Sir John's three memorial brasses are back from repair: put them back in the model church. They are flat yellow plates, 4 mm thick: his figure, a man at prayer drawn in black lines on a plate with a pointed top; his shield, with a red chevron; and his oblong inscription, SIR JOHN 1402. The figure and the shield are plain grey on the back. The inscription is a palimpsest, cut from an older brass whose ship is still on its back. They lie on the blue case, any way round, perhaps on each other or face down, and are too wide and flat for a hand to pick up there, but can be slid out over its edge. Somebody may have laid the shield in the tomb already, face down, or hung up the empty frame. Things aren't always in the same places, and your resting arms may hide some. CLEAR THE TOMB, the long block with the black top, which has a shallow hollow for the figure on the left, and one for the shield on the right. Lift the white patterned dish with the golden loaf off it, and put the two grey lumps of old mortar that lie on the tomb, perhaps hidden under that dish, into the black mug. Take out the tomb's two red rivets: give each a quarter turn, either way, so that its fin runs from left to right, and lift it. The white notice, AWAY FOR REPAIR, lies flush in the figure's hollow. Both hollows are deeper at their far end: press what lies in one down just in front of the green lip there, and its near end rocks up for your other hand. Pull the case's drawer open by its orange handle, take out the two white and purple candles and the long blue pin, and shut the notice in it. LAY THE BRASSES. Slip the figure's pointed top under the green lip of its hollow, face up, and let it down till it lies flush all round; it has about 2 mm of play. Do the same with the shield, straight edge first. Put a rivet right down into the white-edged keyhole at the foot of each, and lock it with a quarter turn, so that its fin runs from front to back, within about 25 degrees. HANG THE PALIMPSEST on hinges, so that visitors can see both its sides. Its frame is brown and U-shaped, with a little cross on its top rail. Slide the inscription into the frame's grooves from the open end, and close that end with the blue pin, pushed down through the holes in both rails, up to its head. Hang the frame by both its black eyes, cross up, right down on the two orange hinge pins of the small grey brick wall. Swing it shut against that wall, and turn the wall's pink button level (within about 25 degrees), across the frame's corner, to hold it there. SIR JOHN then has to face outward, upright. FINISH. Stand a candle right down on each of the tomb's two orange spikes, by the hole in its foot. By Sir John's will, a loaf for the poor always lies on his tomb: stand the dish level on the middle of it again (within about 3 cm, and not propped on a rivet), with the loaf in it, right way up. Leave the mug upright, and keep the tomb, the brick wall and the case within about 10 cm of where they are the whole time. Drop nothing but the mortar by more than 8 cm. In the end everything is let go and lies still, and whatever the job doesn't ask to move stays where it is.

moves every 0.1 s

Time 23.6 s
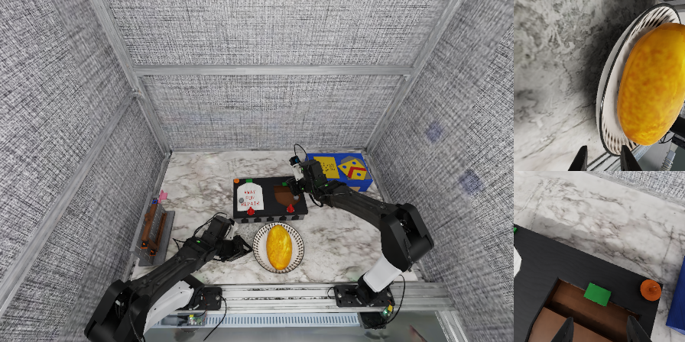C551 R534686388463568563588504548043 L493707321568571516570430513026

R436514477478485487500 L500502497
R437513473480485487500 L500501498
R438512470482485487500
R440513465484484488500
R441514462486483489500
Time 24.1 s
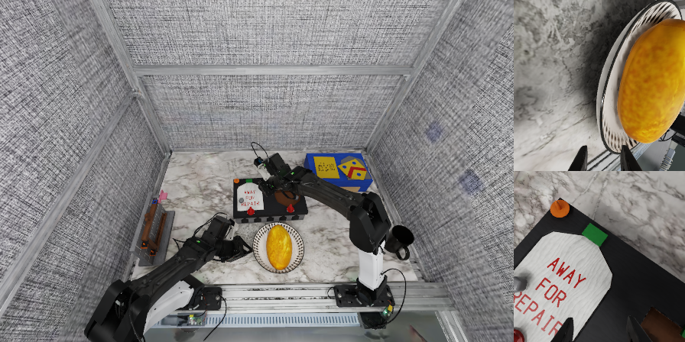C551 R504686380460581543576503565043 L493707320569571515570430513026

R443516459489482491500
R443517457492481493500
R465516468494487495500
R485512481495492496500
R500508491496497497500
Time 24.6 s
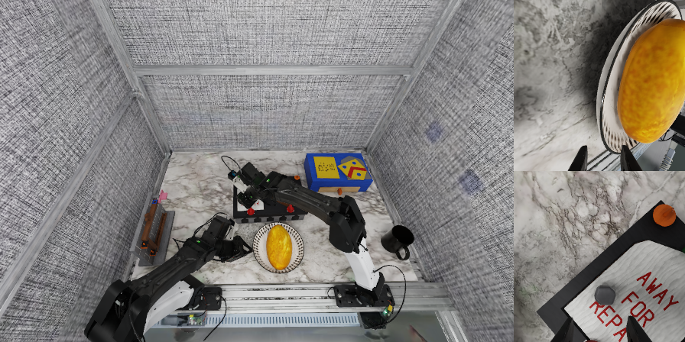C551 R486689367458585530562504578043 L493707320569571515570430513026

R505505500498499497500
R503504501
R502504500
R502504500
R502504499
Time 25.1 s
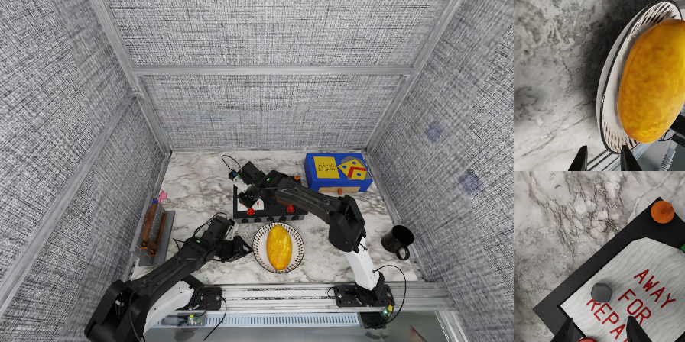C551 R487690368459586529562503578043 L493707320569571515570430513026

R501503499
hold
hold
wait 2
R496506503
R494512506
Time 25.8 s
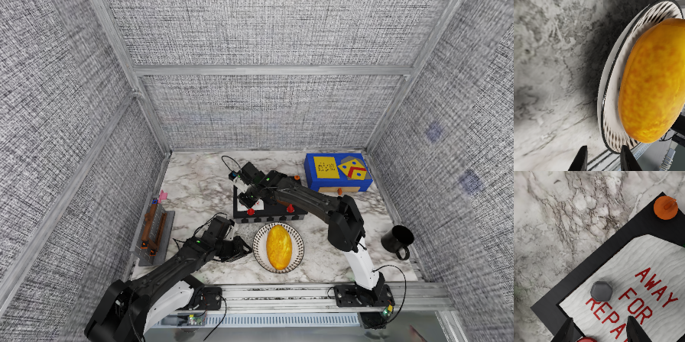C551 R487691368460587528562503579043 L493707320569571515570430513026

R493516507
R492516508
R493508507
R493503507502500503500
R493501507502500503500
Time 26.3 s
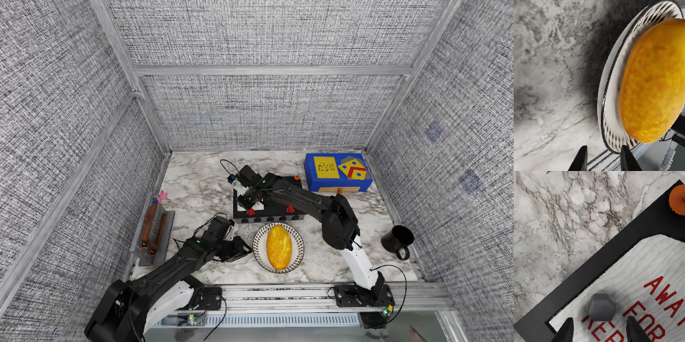C551 R486697369461588527562503579043 L493707320569571515570430513026

R493502507502500503500
R493506507
R493507506
R493505506
R494501505
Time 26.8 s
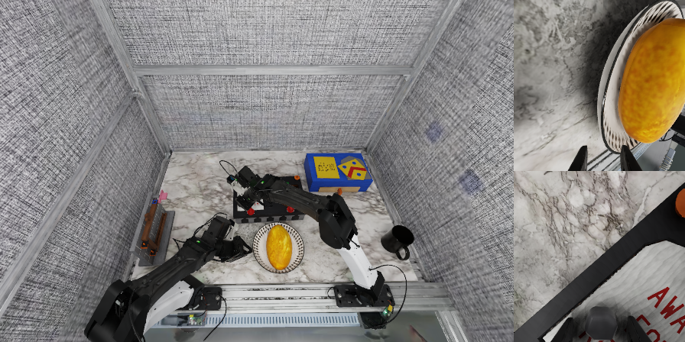C551 R484700370461588527562504579043 L493707320569571515570430513026

R495498504
R497499503
R497498503
R497498503
R498499503
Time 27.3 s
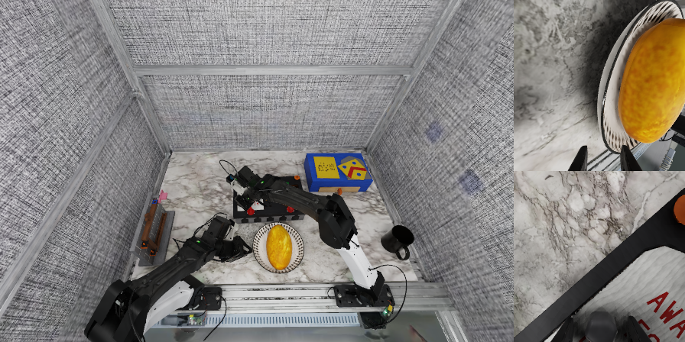C551 R483699370460587528562504579043 L493707320569571515570430513026

R499499502
hold
hold
hold
R500501499500501500460
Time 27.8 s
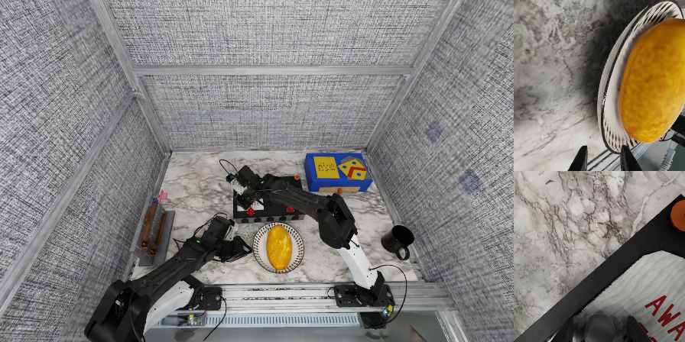C551 R483699371459587528562504579032 L493707320569571515570430513026

R500501499500501499460
R501502499500501499479
R501502499500500499480
R501501499500500499480
R501502499
hold
R501502499
R500501499
R500502499
R500501499
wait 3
R501488499
R501475499
R501462499
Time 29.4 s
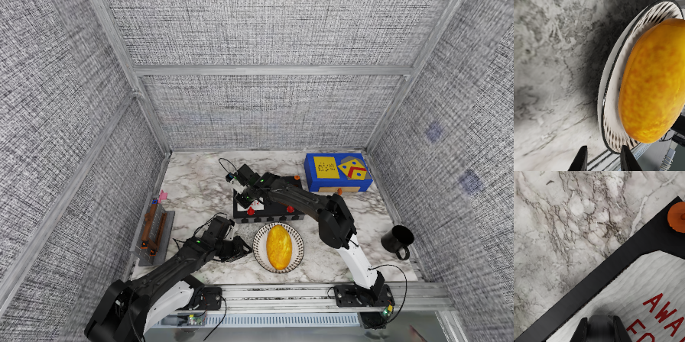C551 R483696371459587528562504579021 L493707320569571515570430513027

R501454499
R518467502499503500490
R534485504498506498490
R539498504497507497490
R544487507500509500490
